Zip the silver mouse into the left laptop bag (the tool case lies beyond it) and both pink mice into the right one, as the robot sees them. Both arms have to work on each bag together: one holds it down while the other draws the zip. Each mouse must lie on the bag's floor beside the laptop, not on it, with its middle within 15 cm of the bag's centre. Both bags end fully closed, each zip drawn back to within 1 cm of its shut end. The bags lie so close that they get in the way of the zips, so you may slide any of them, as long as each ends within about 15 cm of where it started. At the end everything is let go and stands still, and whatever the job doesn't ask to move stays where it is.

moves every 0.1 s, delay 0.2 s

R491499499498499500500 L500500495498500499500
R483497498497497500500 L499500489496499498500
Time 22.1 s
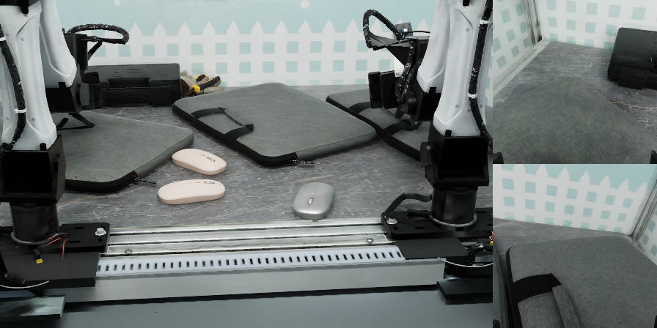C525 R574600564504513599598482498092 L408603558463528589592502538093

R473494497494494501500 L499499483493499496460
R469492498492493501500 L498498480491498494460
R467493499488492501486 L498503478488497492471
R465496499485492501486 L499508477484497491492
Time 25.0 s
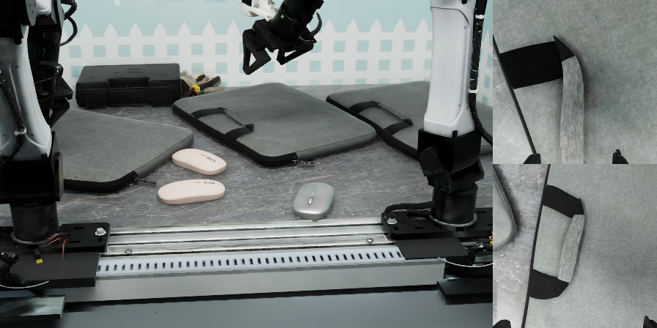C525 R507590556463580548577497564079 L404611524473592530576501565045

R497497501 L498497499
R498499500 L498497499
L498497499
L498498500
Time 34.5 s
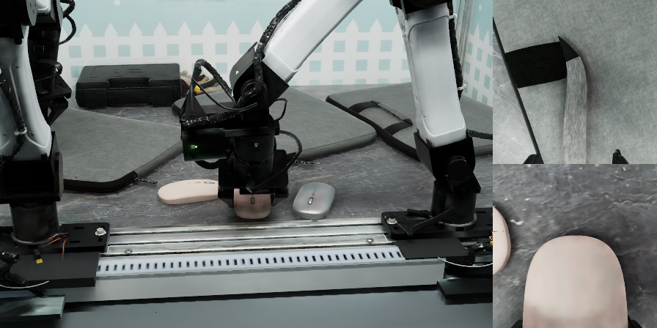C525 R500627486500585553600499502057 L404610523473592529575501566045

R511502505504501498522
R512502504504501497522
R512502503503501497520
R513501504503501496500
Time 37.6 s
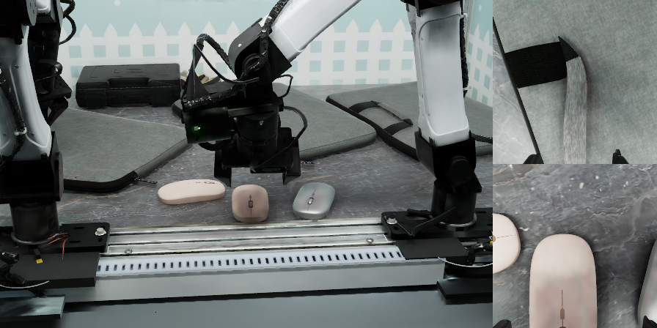C525 R502617484502583556600497500078 L404610523473592529575501566045

R501498503
R501498503
R501498503
R501498503
R501498503
R501499502
R501499502
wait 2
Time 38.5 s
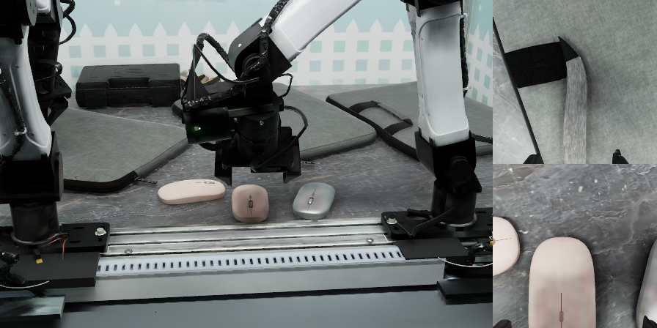C525 R502616485502582558600497500078 L404610523473592529575501566045

hold
L497509504
L494518508
L491527511
L491534513
L495530509499502499500
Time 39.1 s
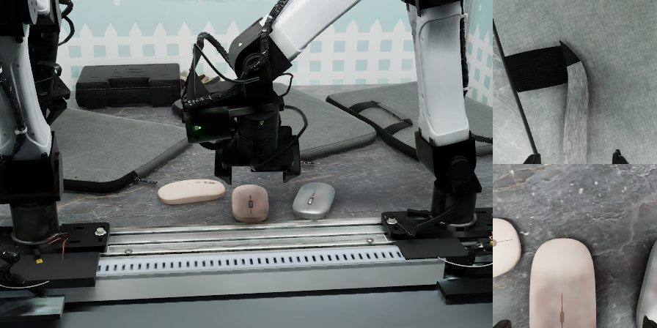C525 R502616485502582558600498500078 L402612524472592529574501568045

L499524506500503499500
L503520502500503498500
L504521499498503498500
L504517499498503498485
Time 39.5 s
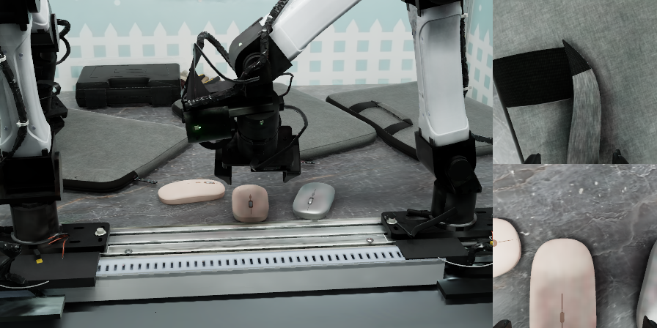C525 R502616485502582558600498500078 L400621525472592527573503568045

L503513500499503498485
L503512497497502498492
L503512495496502499500
L503512494496502499500
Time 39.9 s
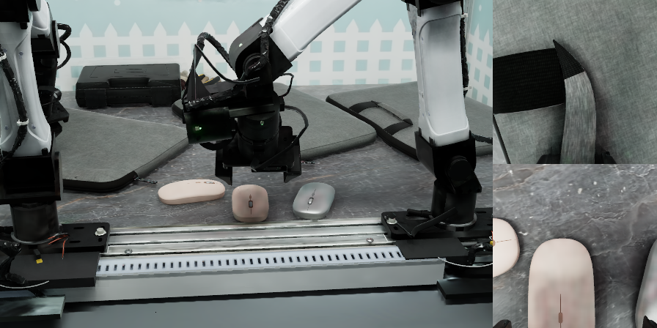C525 R502616485502582558600497500078 L401622526473592529574501568031

L503512494496502499500
L503512494496502498488
L503512494496502499488
L503512493496502499494
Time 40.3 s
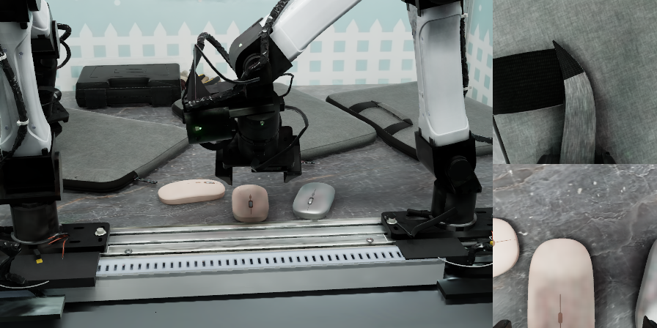C525 R502616485502582558600497500078 L401622526473592529574501568026

L503512493496502498500
L503512493496502498500
L503512493496502498500
L503512493496502498479
L503512493496502499479
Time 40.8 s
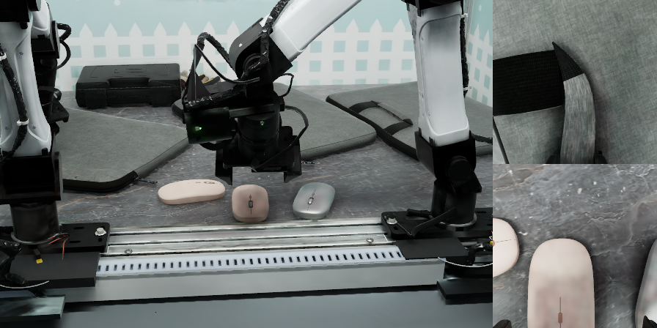C525 R502616485502582558600497500078 L401622526473592529574501568021

L503512493496502499483
L503512493496502499484
L503512494496502499484
L503512493496502499490
L508501509501508499490
L512490525507515499490
L517491529506519499490
L519493531505522499490
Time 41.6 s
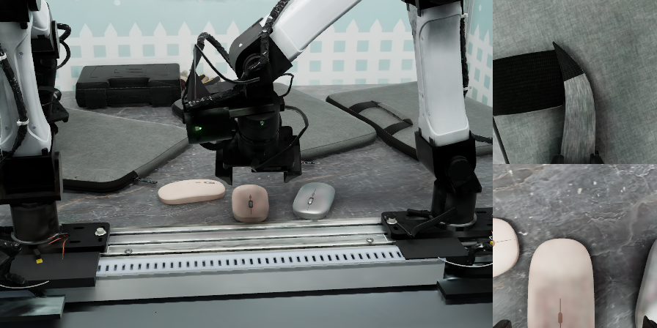C525 R502616485502582558600497500078 L400622527473592529574501567017

L520494530505520499490
L521495528504519498490
L518495523504515498490
L515495520504512498490
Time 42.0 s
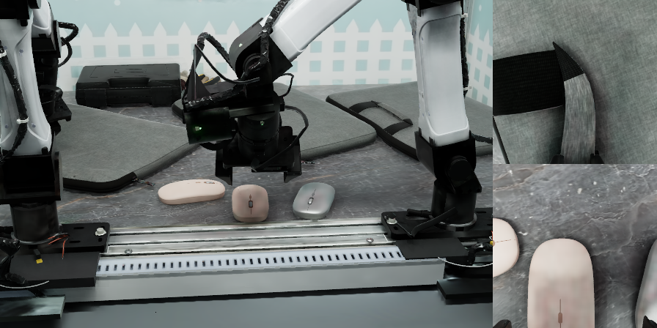C525 R502616485502582558600497500078 L403622530476592532581501558017

L514495517504510498490
L513495516504509498490
R492495510498498499500 L513495515504509498524
R484490521496497498500 L513495515504509498524
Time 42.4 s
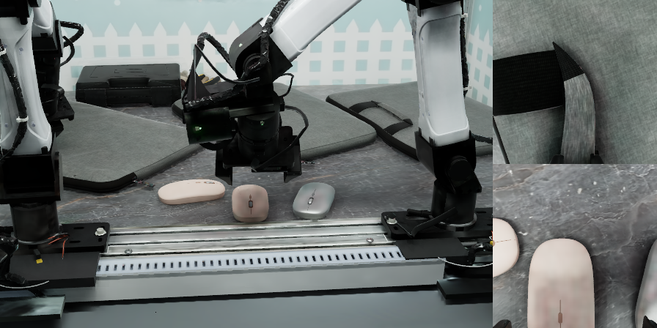C525 R502616485502582558600497500078 L403622532477592533583501556017

R468486539491490497500 L508498509502503499520
R454484551486484496500 L499504499498495501500
R445489556484476495500 L499491497498494501500
R441496555483469495500 L501478495498496501500
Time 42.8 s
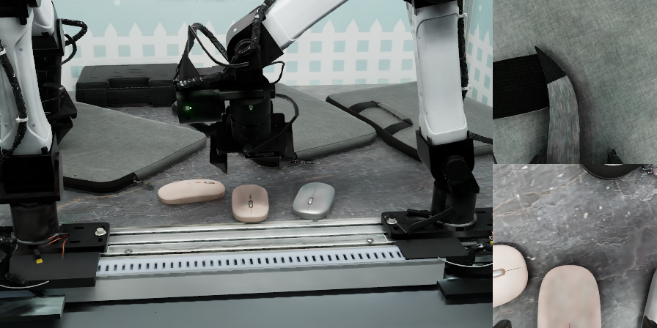C525 R497611497503584554600496501078 L405622533479591535584499554039

R440503552484464496500 L503467496
R438504552485461499500 L504460497
R436502553489459503500 L513468489500499499500
R434502554493457506500 L522478480498498498500
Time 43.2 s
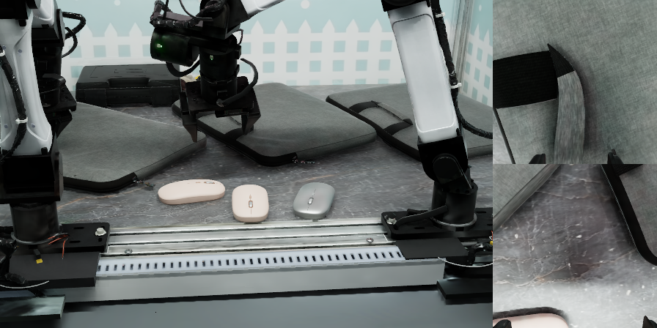C525 R485608516498590543598493520078 L405617532478592533583500556039

R434502555498457508500 L540488467495498495500
R432502556502457509500 L552492459494497492500
R431504557506458510500 L559497454493495492500
R431505559510459511500 L559503450491492493500
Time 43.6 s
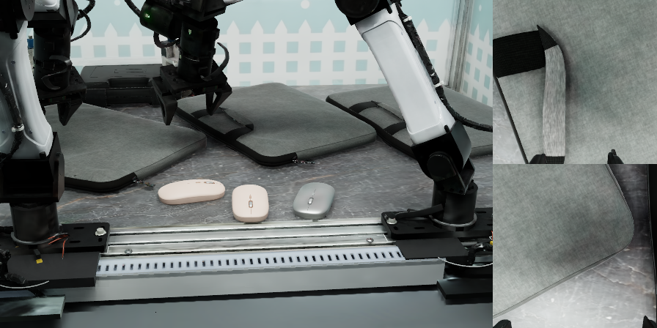C525 R470607536483592535586497551078 L414609528481592533584498554039

R443508546509467509500 L557508449489490496500
R454511533507475508500 L554510450489488499500
R469520515502483505500 L553511454492487502500
R478527505500489503500 L553511460494486504500
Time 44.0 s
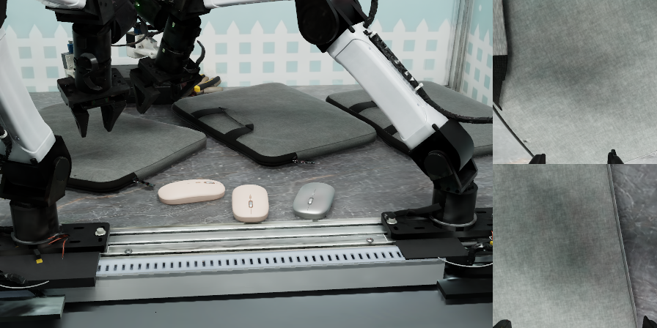C525 R455609557466588534565496576078 L439609513490596526586495551039

R483534499498492502500 L545510476498485504500
R483538499498494502500 L535510491501485503500
R488542496496495501500 L516506499502487502500
R493545493494495498500 L506501502503491501500
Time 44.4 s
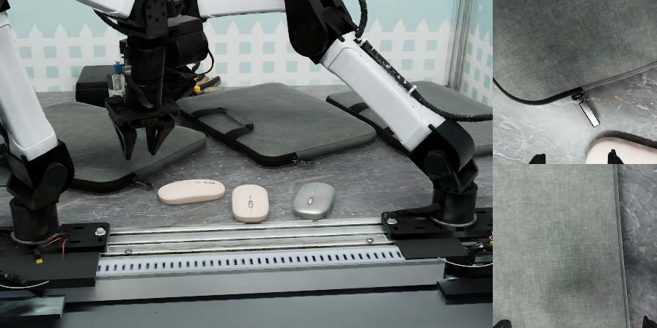C525 R453614559465588533561495579078 L456615502485597518584502555039

R497545490493496497500 L502496503504494500500
R499544489492496496500 L501495503503497501500
R503547487491496495500 L501495502503499501500
R507555484490496492500 L501495502
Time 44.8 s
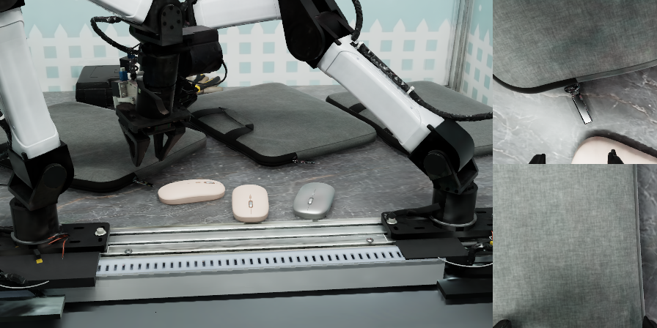C525 R454620558468590530560495580078 L457616502484597518579502561039

R507555484490496492500 L501496502
R506554484490496492500 L500496502
R506554483490496493500 L500496502
R506554483490496493500 L500496501
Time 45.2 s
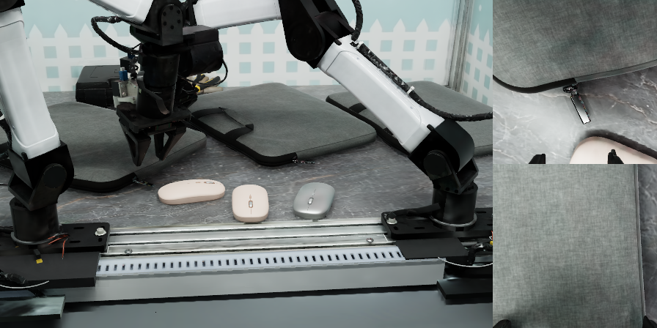C525 R454620558468590530560495580078 L457616502484597519579501561039

R506554483490496492500 L500496501
R506554483490496492500 L500496501
R506554483490496492500 L500496501
R506554484490496492500 L500496501
R506554484490496492500 L500496501
